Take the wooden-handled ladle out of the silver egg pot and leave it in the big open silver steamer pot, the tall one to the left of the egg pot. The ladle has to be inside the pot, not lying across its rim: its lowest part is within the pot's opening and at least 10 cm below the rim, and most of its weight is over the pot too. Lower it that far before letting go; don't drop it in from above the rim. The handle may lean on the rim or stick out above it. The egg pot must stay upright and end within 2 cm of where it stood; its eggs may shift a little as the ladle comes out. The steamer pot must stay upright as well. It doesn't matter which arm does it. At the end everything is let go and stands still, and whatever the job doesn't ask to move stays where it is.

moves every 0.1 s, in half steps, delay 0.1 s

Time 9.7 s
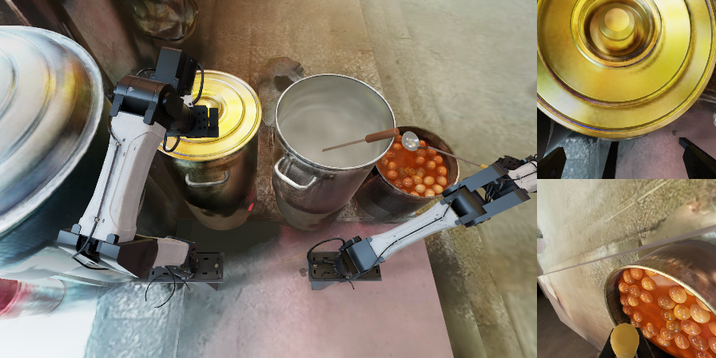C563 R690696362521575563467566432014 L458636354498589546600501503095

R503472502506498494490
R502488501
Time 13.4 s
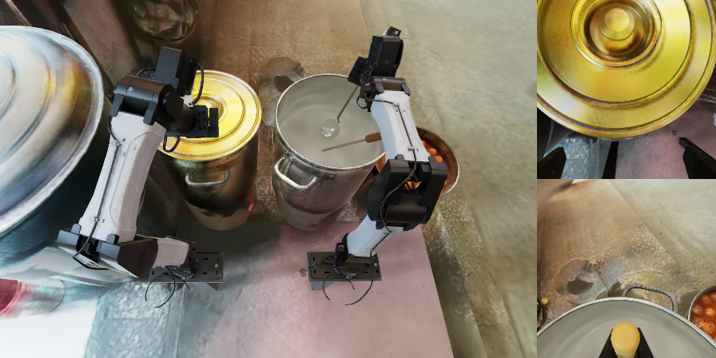C563 R573643413520549585594514470014 L458636354498589546600501503095

R483594539520486477490
R490606534513486485490
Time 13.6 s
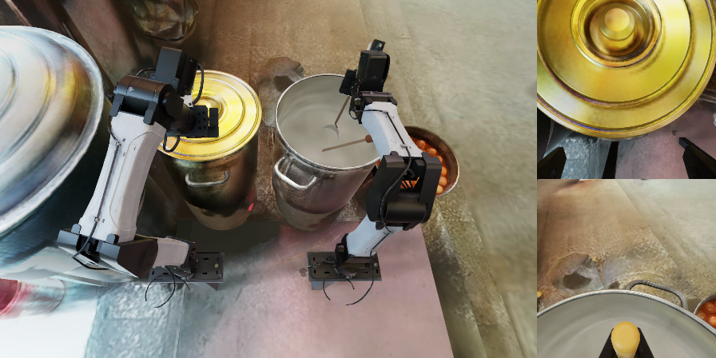C563 R571653414519547586596509474014 L458636354498589546600501503095

R498614533507488492490
R507618529499490497490
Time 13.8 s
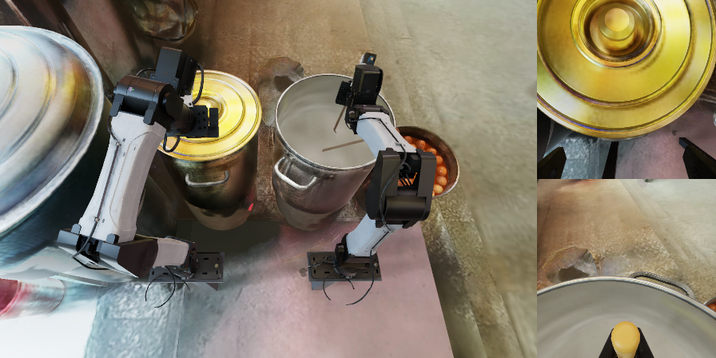C563 R570663414516547587597507478014 L458636354498589546600501503095

R513606526496494500490
R524592523495498502490
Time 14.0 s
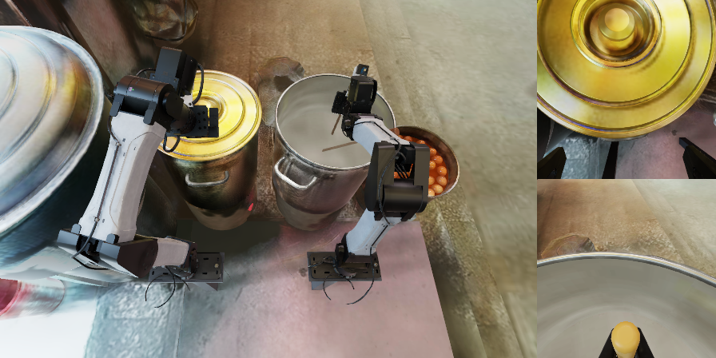C563 R570673415513551585598507481014 L458636354498589546600501503095

R522572522495500502490
R520564518495500502490
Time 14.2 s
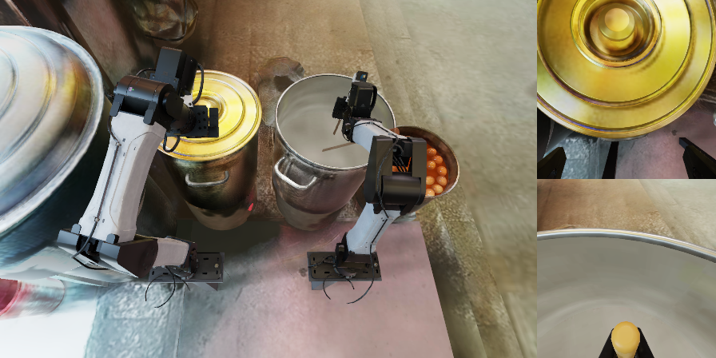C563 R572678416512553584598508481014 L458636354498589546600501503095

R515550515
R515540515497502501490
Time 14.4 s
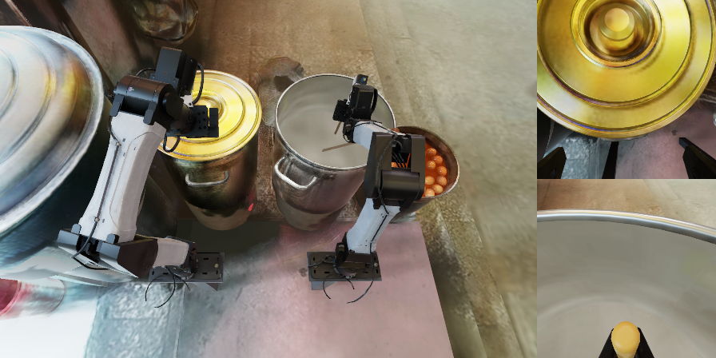C563 R573682416511554583598509481014 L458636354498589546600501503095

R511530513
R509524512
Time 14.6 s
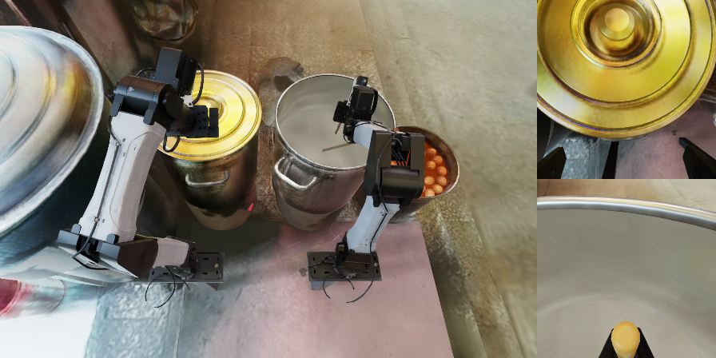C563 R573683416510555583598509482014 L458636354498589546600501503095

R508518511
R509516512
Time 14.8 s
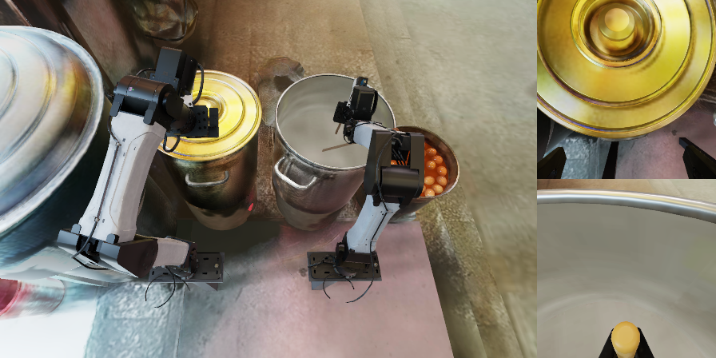C563 R573683416510555583598509482014 L458636354498589546600501503095

R510516510
R510516510
R510518510
R510518510
R510518510
R510518510
R510518510
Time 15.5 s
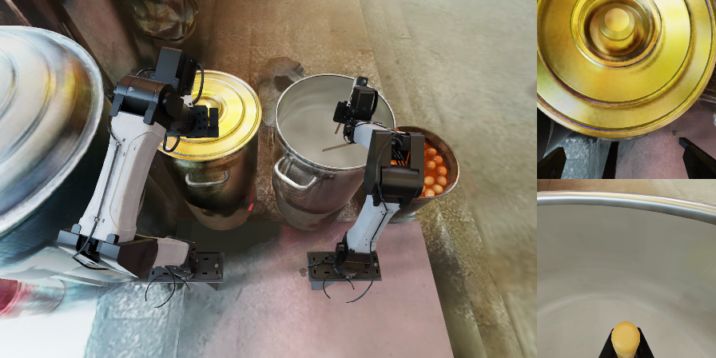C563 R573683416510555583598510482014 L458636354498589546600501503095

R509516509
R508506507
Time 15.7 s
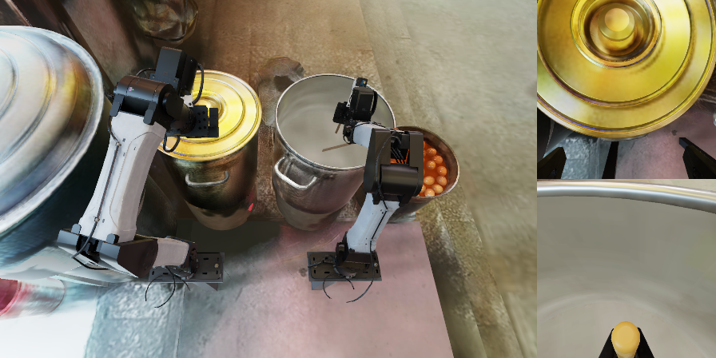C563 R573686417510556582598510482014 L458636354498589546600501503095

R506496506
R506490506
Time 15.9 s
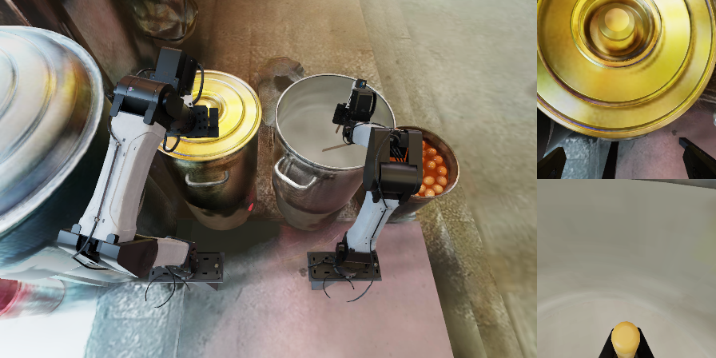C563 R573687417510556582598510482014 L458636354498589546600501503095

R504492505
R504492505
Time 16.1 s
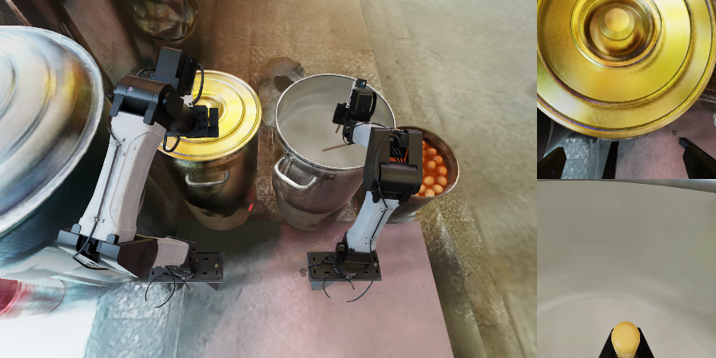C563 R573686417510555583598509481014 L458636354498589546600501503095

R504492505
R505494503
R505494503
R505494503
R505494503
R505494503
R505494503
R505494503
R503494502502502497535
R505494503502502497535
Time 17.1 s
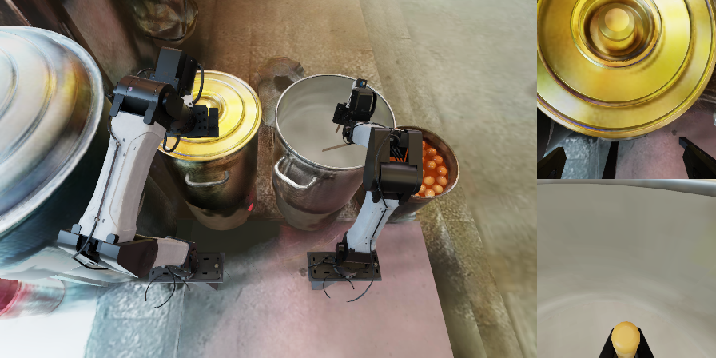C563 R573686417510555583598509481021 L458636354498589546600501503095

R503496502501502498526
hold
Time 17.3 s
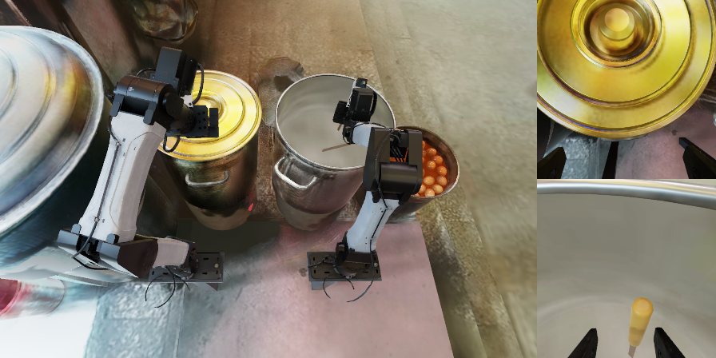C563 R573685418511554584598509481047 L458636354498589546600501503095

hold
R504502497
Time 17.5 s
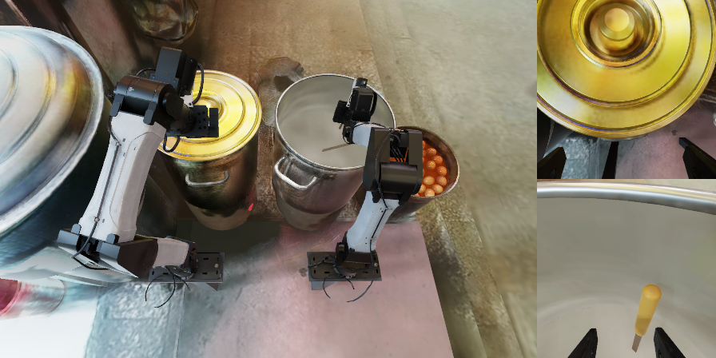C563 R573685418511554584598509481047 L458636354498589546600501503095

R502496488
R499490477
R497474464
R496456450
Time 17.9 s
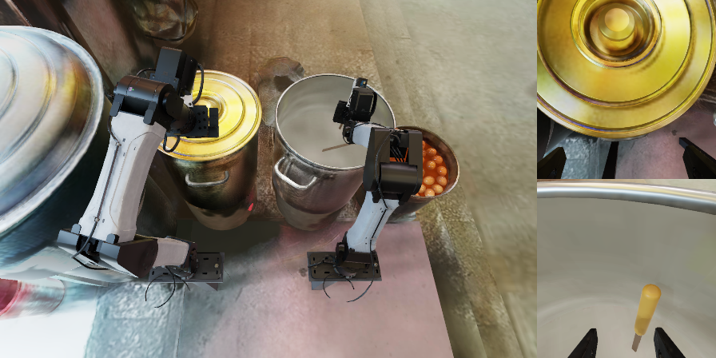C563 R573685416511554583598509481047 L458636354498589546600501503095

R494430442
R492416436
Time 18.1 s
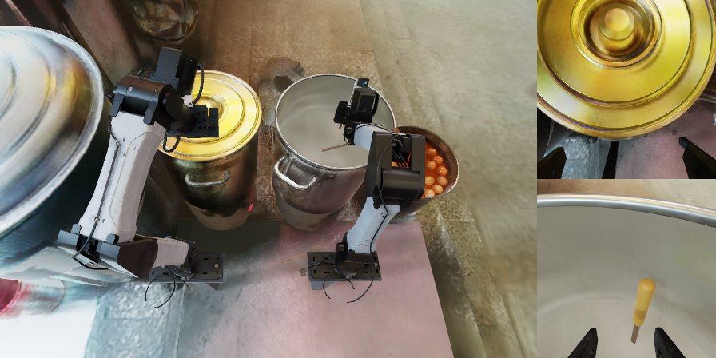C563 R573679413511552584598509481047 L458636354498589546600501503095

R491416438494502499500
R490422440489502499500
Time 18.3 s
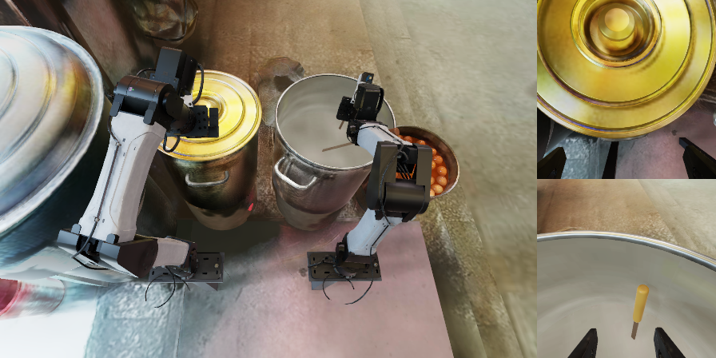C563 R573669410512550586598510481047 L458636354498589546600501503095

R491424447487502499524
R493414455488502500524
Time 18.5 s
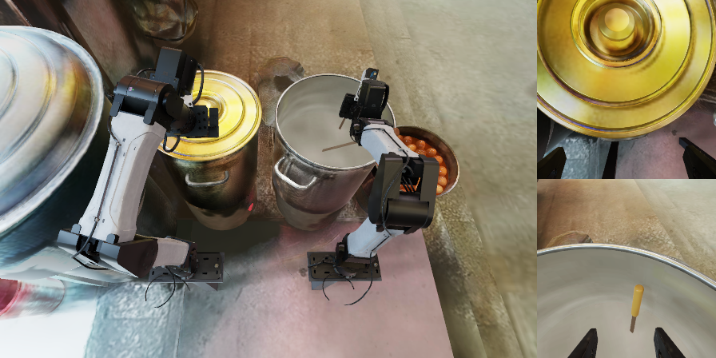C563 R573663407513551585598509480058 L458636354498589546600501503095

R492404461490500501536
R489402462490500501524
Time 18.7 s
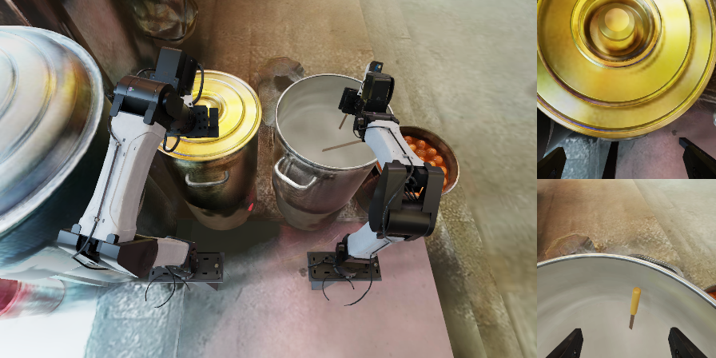C563 R573654405513551585598509480082 L458636354498589546600501503095

R491440467488500500513
R492478470488500500500
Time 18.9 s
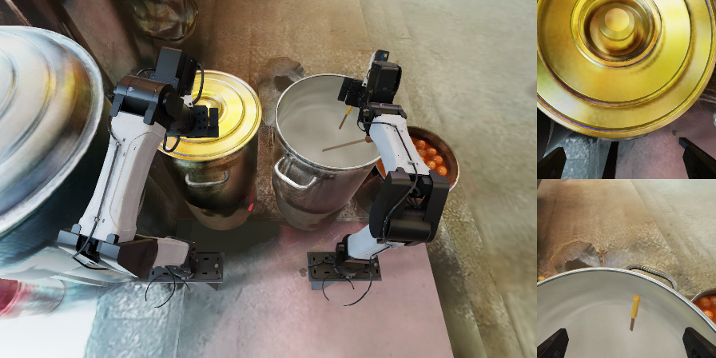C563 R573645405513550586598509480094 L458636354498589546600501503095

R491510475487500502500
R491516479488500500500
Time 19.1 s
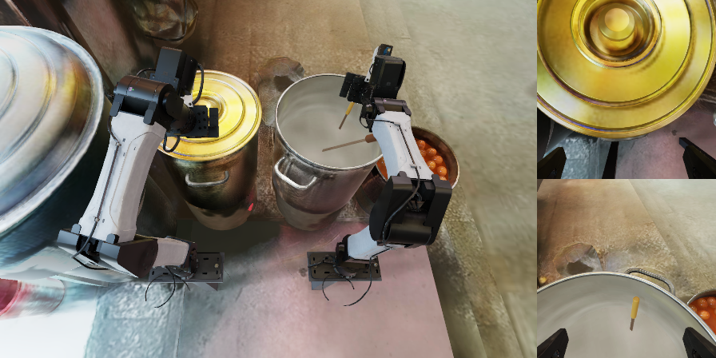C563 R573646403513552585598509480094 L458636354498589546600501503095

R491508483493500501500
R492504486493500501500
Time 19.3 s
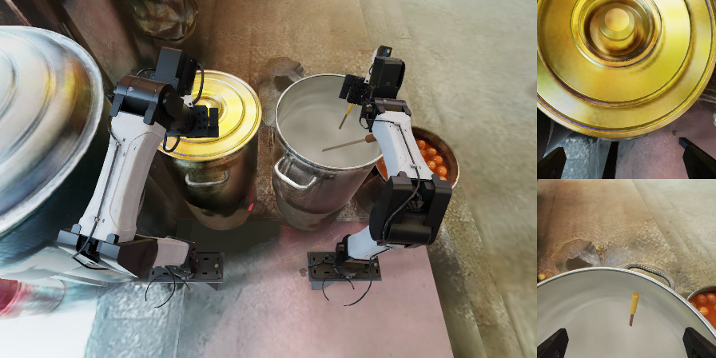C563 R573646403513553584598508480094 L458636354498589546600501503095

R492504486
R492502486
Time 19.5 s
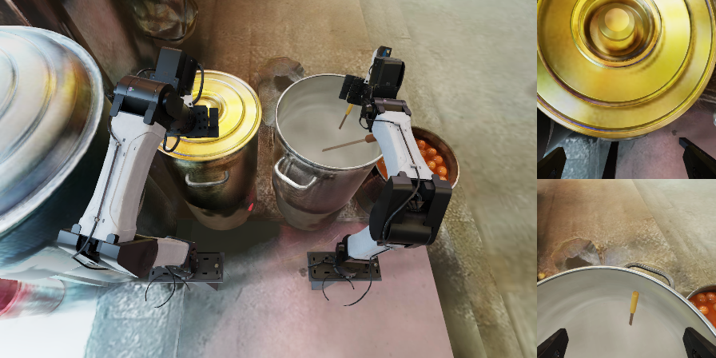C563 R573647403513553584598508480094 L458636354498589546600501503095

R492500489
R492498489
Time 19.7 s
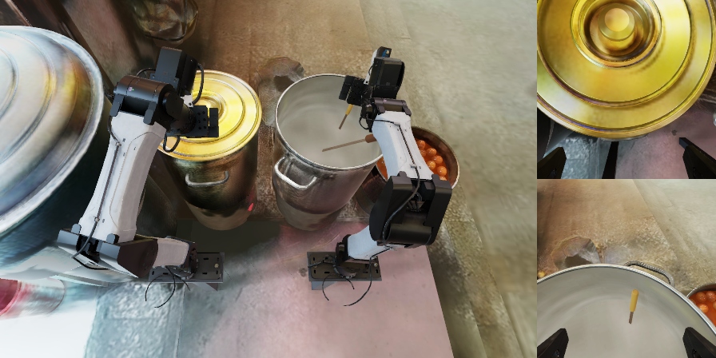C563 R573647403513554583598508480094 L458636354498589546600501503095

R492498489
R491498491
R491496491
R491498491
R491496491
R491496491
R491496491
R491496491
R491496491
